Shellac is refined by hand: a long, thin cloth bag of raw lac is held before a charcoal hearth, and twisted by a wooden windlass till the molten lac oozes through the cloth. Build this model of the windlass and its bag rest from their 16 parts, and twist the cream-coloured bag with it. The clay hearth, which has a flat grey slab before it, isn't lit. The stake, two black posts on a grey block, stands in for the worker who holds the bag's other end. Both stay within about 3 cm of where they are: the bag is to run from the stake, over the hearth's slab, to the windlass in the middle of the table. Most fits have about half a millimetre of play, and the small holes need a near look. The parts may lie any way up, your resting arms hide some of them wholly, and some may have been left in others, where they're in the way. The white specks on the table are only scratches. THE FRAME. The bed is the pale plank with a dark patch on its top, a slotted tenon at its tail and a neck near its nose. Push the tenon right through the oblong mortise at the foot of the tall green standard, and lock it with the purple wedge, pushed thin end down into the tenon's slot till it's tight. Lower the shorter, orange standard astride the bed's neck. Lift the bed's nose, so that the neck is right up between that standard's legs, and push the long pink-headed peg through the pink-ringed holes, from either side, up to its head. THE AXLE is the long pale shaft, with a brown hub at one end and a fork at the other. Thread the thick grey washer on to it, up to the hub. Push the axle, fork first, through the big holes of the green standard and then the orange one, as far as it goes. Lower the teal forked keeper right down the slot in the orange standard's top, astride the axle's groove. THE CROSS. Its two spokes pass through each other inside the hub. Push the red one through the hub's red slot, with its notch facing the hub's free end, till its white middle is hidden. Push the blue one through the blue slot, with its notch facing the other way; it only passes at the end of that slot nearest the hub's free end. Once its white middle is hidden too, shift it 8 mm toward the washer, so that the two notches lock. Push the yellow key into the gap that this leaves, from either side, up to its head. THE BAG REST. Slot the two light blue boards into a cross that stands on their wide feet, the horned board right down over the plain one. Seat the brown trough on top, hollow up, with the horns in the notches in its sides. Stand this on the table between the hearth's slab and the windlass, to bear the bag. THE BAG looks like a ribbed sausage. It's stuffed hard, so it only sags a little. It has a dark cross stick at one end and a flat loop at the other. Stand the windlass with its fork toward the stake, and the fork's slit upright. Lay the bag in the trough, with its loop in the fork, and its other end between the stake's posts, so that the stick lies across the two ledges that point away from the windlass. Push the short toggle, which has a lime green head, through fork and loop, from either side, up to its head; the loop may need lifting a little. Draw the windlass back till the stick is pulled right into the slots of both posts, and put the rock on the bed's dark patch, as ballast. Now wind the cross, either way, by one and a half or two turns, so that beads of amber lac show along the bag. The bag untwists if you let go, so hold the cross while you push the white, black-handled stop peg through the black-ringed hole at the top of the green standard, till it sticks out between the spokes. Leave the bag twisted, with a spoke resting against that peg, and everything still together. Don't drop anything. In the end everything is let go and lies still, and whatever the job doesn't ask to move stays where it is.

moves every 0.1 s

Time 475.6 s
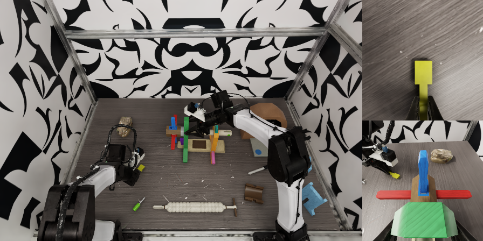C551 R504679385414551503504500600064 L449718347521591536587500451010

L501497502
L501498501
hold
hold
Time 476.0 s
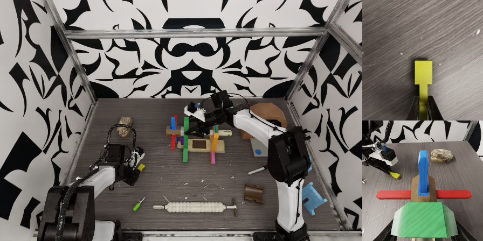C551 R504679385414551503504500600064 L449718347522590537587499450010

hold
L500502500
L500504500
L500507500502499499491
L500510500
L500510499
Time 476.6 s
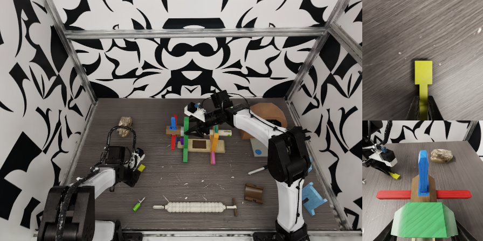C551 R504679385414551503504500600064 L449719347522590538587500450010

L500505502
L500504502
L499505500
L499506498
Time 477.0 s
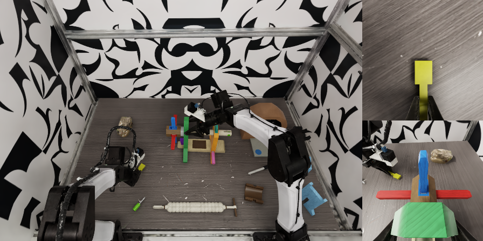C551 R504679385414551503504500600064 L449719348522589540587501450010

L499506498
L500505498
L500503498
L500503497
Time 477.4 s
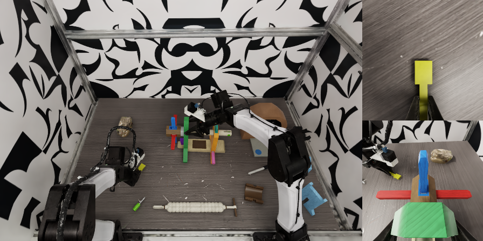C551 R504679385414551503504500600064 L449720348523589540587500450010

L499503497
L499503497
L499503497
L499503497
L500503497
L499503497
L499503497
L501502498499501500491
L501500499
L501500499500501500514
L501500499500501500512
L501500499500501500510
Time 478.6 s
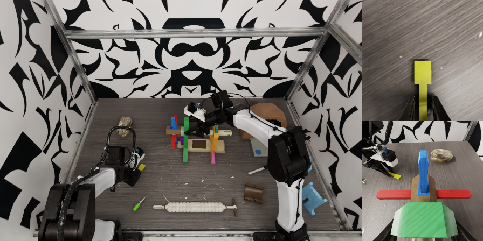C551 R504679385414551503504500600064 L450720348523589540587500450022

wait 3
L497493496
L495485493500500501500
L492473487
L491462485
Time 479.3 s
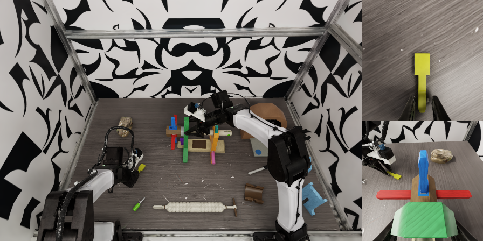C551 R504679385414551503504500600064 L448716345523589539587500451022

L493468491
L497478496
L500490498
L501492500
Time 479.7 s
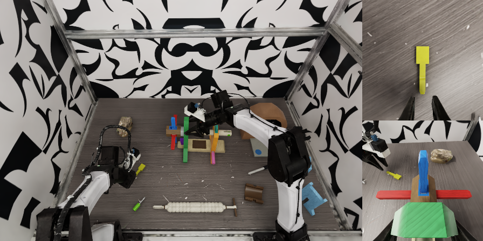C551 R504679385414551503504500600064 L447712342522590539587500451022

L500491503
L500490505
L500490506
L501491506
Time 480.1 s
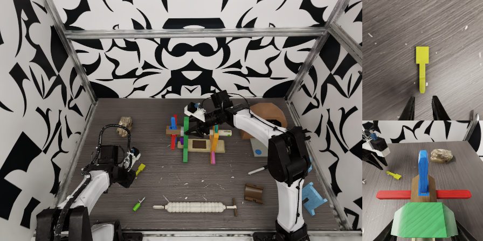C551 R504679385414551503504500600064 L447711343522589539587500451022

L500494504
L500498501
hold
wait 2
L502500502496500502500
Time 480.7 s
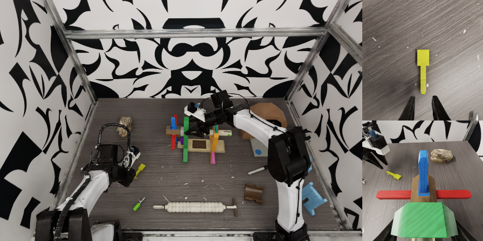C551 R504679385414551503504500600064 L447709343523589540587500450022

L505500505493500504500
L507500510486500508506
L507503511481499511506
L505505510477497514508
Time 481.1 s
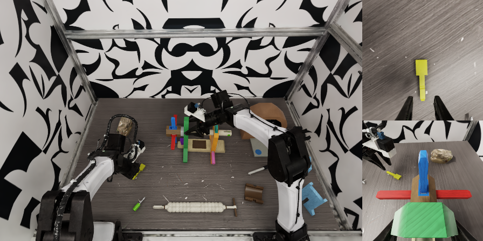C551 R504679385414551503504500600064 L450707349519594530585499447028

L502507507475496516505
L501507503473496517507
L500507501472496518505
L500506498472496518507
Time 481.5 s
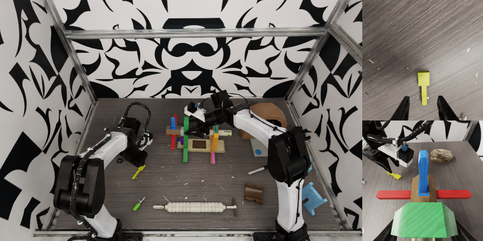C551 R504679385414551503504500600064 L454707357507599509585499448037

L500505496471497519505
L499505493472497518505
L497504490474497517500
L495504486476498516500
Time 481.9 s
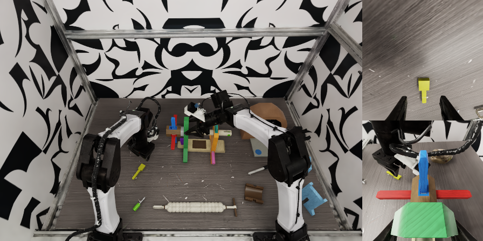C551 R504679385414551503504500600064 L457708362496599489586498449043

L494503483481498513500
L494503484483499512500
L495502485483499512500
L497502490483500512500
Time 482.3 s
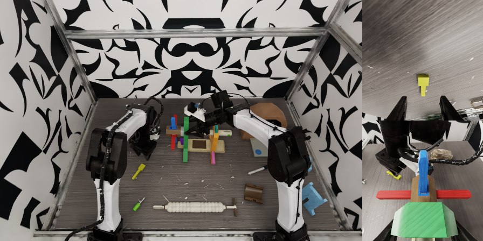C551 R504679385414551503504500600064 L457707363490597478587498451043

L498503491482500513500
L496503488483500512500
L494503485486500510500
L492502482489500508500
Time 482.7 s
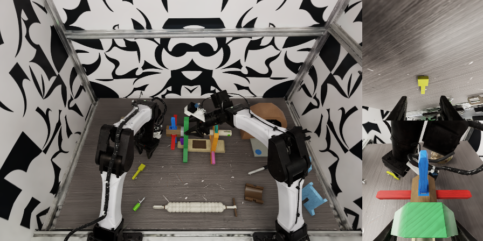C551 R504679385414551503504500600064 L458708364486594470587498451043

L493502483491500507500
L494503486492501507500
L494503488493501507500
L495504490494501506500
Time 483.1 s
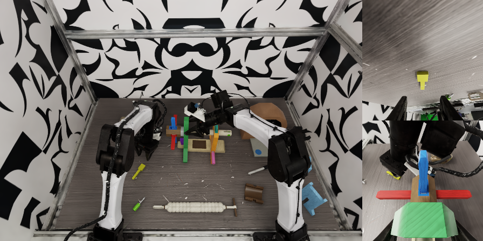C551 R504679385414551503504500600064 L457708361482592466587499451043

L497503493496500504500
L498501496
L499500498
hold
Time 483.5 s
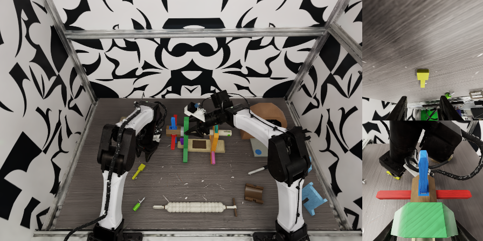C551 R504679385414551503504500600064 L456708360480591464587500451043

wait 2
L498507498
L495512495
L493519493
L493520495
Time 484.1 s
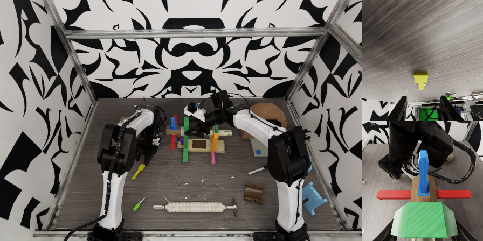C551 R504679385414551503504500600064 L455712356478589459587499451043

L494517499504499498500
L495513503506499498500
L496509505506499498500
L496506506506500498500
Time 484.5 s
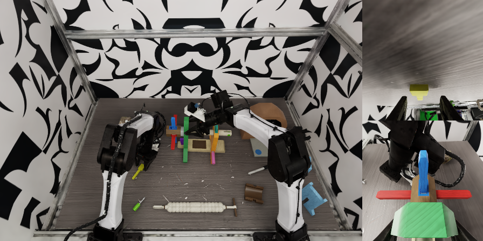C551 R504679385414551503504500600064 L454718354478588459587499451043

L496505506506500498500
L496504505506500498500
L496504504506500498500
L496503505506500498500
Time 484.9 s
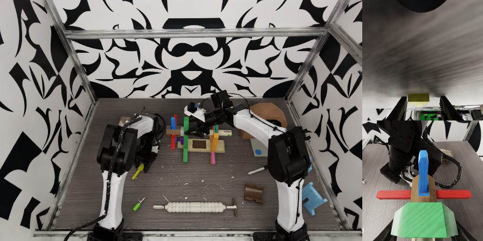C551 R504679385414551503504500600064 L453720353478589459587499451043

L497501506506500497500
L497500507505500498500
L497500507505499498500
L497500507505499498500
L497500507505499498500
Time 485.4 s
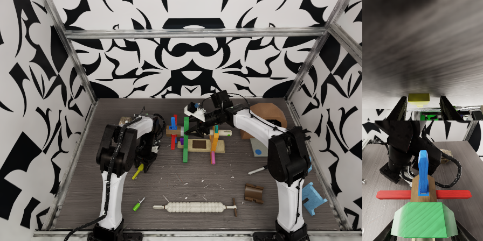C551 R504679385414551503504500600064 L453720353478589460587499451043

L497500507505499498500
L498500507504500498500
L499500506504500498500
L500500505503501499500
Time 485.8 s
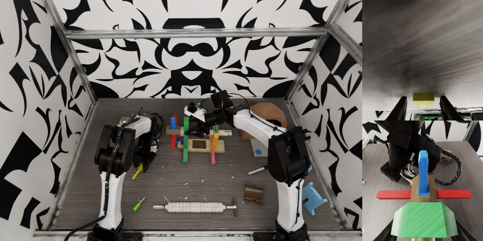C551 R504679385414551503504500600064 L452720353480590462588499452043

L501500504
L501500504
L501500503
L501500503
L501500503
L501500503
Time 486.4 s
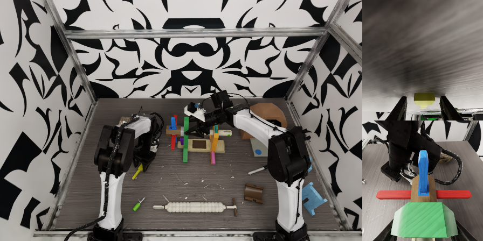C551 R504679385414551503504500600064 L452720354480590463587499451043

L501500502
L501500502
L501500502
L501500502
L501500502
L501500502
L501500502
L501500502
L501500502
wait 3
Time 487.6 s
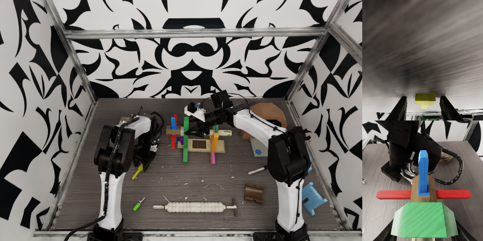C551 R504679385414551503504500600064 L452720354480591463587500451043

hold
L500500499499499500466
L500500499499499500466
L499500498499500500482
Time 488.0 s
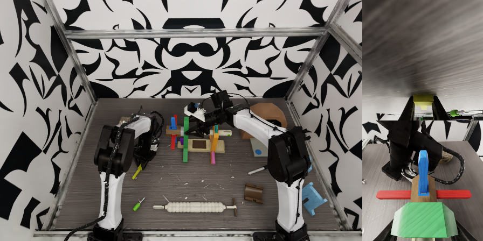C551 R504679385414551503504500600064 L453720355480591465587500451021

L499500496498500500488
L499501496498500500488
L499500496498500500488
L499500496
L499500496
L499500496
L499500496
L499500496
L499501496
L499500496
L500500496
L500500496
L500500497
L500500497
L499500497
L500500497
L500500497
L500500498
L500500498
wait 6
L500492500
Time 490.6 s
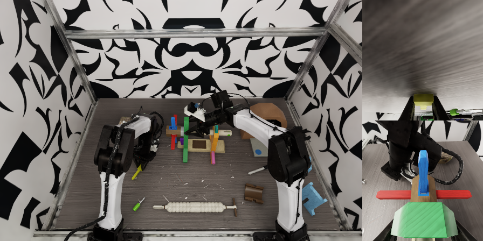C551 R504679385414551503504500600064 L453720354480591463587500451021

L500484500
L500469492502502497490
L500455487506504493490
L501452477510507488490
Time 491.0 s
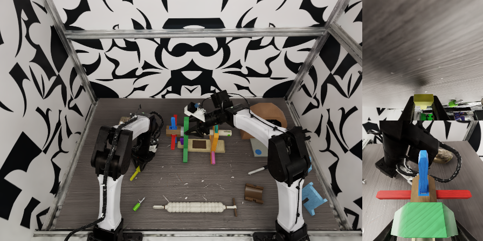C551 R504679385414551503504500600064 L452714350481591463586498450021

L501456469512509484490
L501472474510509485490
L504480480511510483490
L507482486514511481490
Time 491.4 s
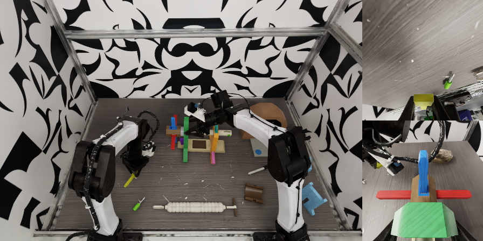C551 R504679385414551503504500600064 L451704338491595470582490443021

L509478490516513478490
L512473497518514476490
L515472507519515475490
L516474510518515476490
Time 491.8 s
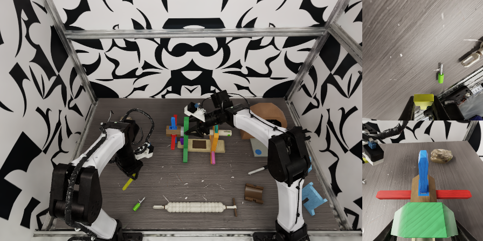C551 R504679385414551503504500600064 L452696334508598482572482433021

L518474514518516476490
L519473517518516475490
L520472521518516475490
L520468525520516475490
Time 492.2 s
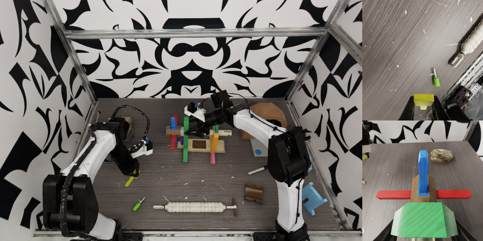C551 R504679385414551503504500600064 L455691335527596489559475423021

L522464528521516475490
L522462528522516474490
L522461527521516474490
L523462527520516474490
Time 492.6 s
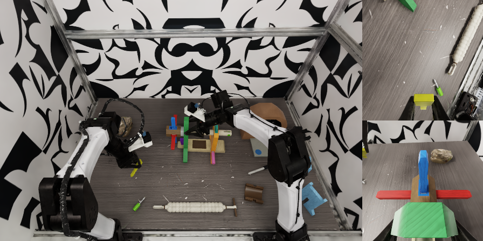C551 R504679385414551503504500600064 L459683341546589499544476413021

L524463530519516474490
L525464531519516474490
L526463534519516474490
L527461536520516474490
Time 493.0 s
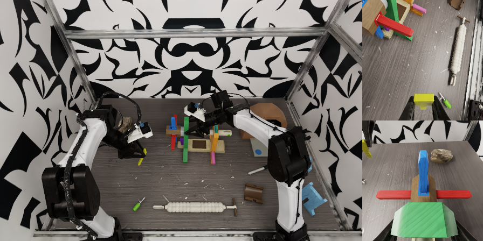C551 R504679385414551503504500600064 L464675350564577501526479406021

L527461540519514475490
L527463542518513476490
L525467537516510479490
L526469536515510481490
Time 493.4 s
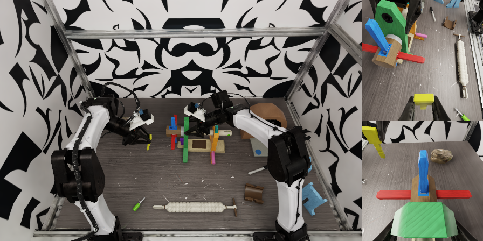C551 R504679385414551503504500600064 L469669361577564501513487402021

L527470536514509482490
L530470540513510482490
L525475529511508485490
L523477526510507486490
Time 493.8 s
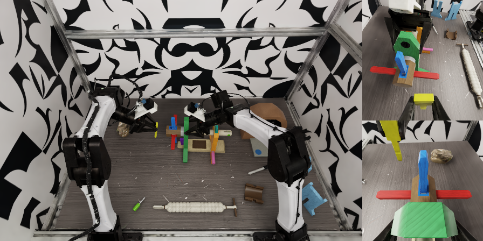C551 R504679385414551503504500600064 L475665372584555500504493400021

L522477524509506486490
L522476527510506486490
L521479524509506487490
L518481518507505489490
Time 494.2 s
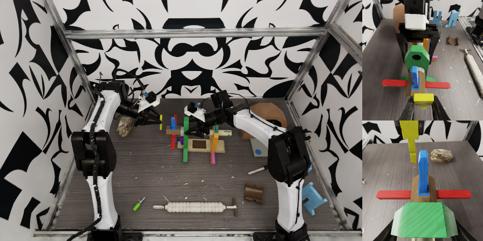C551 R504679385414551503504500600064 L479662380588548499499498400021

L517485511506504491490
L517489505505503492490
L517493502505502493490
L516495504505502493490
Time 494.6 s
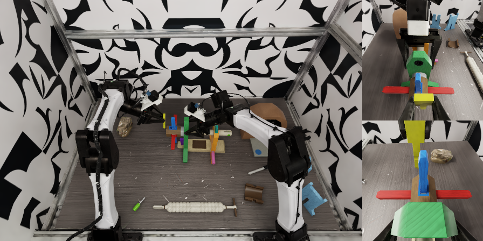C551 R504679385414551503504500600064 L482663381589546496497498400021

L514495505506501494490
L514490506507501494490
L513491505507501494490
L512487505507501494490
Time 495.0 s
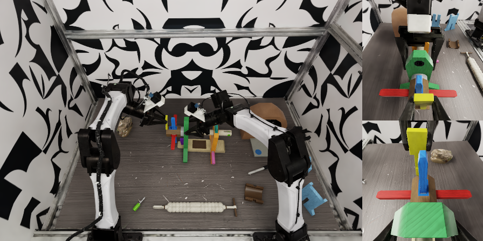C551 R504679385414551503504500600064 L484665382589544496497497400021

L510486504507501495490
L508486503507501496490
L508486503507501496490
L507486502507501496490
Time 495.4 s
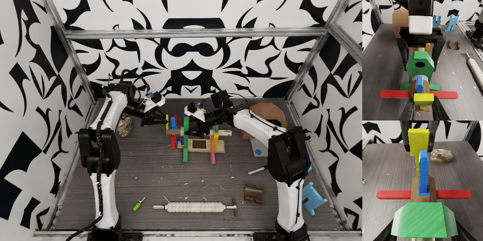C551 R504679385414551503504500600064 L485665382590544496497498400021

L507487502507501496490
L506487501506501496490
L504487500505500497490
L502488500504500498490
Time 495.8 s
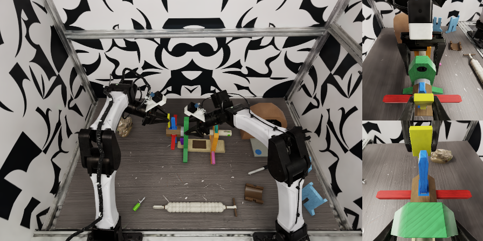C551 R504679385414551503504500600064 L486663383591542498496502400021

L500492499
L500497500
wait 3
L500502501
L501502501
L502503501499500500490
L503504501
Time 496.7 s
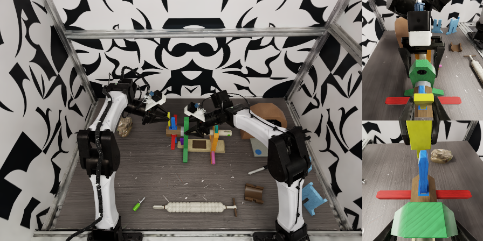C551 R504679385414551503504500600064 L487661383591541498496504400021

L503505502498501500490
L504506502
L504507502497501500490
L504510502496501500490
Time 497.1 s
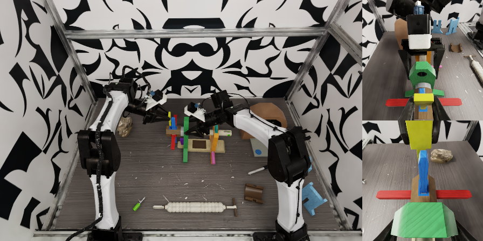C551 R504679385414551503504500600064 L488661383591541498496505400021

L503511503496501500490
L502511503496501500490
L501511503496500500490
L501511502496500500490
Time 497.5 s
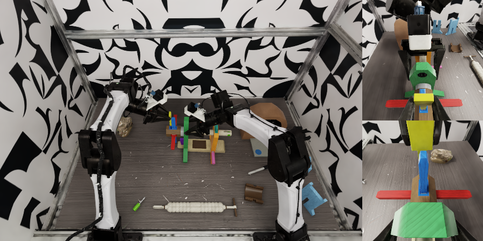C551 R504679385414551503504500600064 L488661383591541498495504400021

L501511502496500500490
L501510502496500500490
L501508501497500500490
L501503500
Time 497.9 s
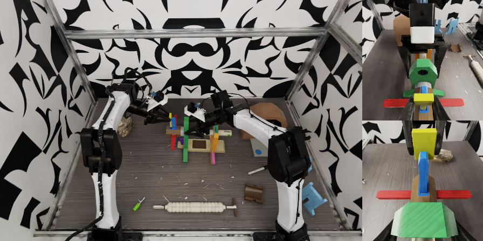C551 R504679385414551503504500600064 L488664384591541496495501400021

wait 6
L499499499
L499500499
L500501499
L499502499
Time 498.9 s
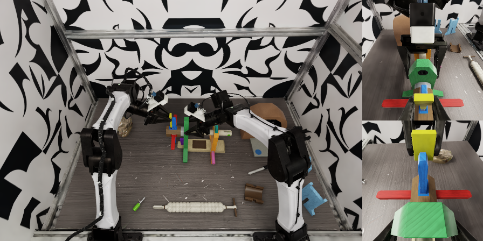C551 R504679385414551503504500600064 L488664383591541496495500400021

L499503499
L499503500
L499503500
L500502501
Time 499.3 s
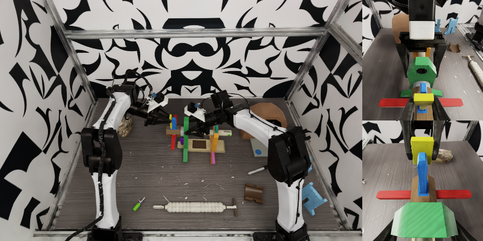C551 R504679385414551503504500600064 L488666383591541495495499400021

L500502501
L499502501
L499504500
L500505500
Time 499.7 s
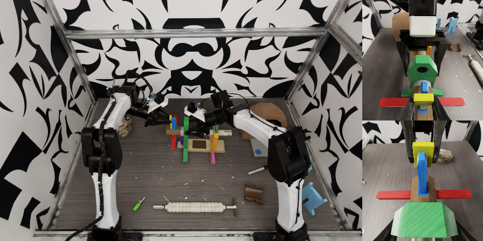C551 R504679385414551503504500600064 L488667383591541496495499400021

L500506500
L500504500
L500504500
L500504500
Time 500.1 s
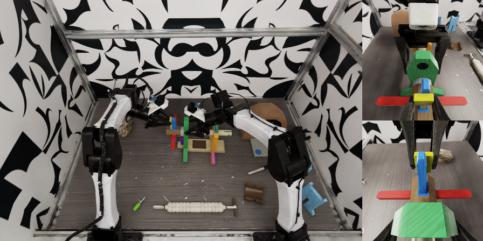C551 R504679385414551503504500600064 L488670384591541496495499400021

L500504499
L500504499
hold
hold
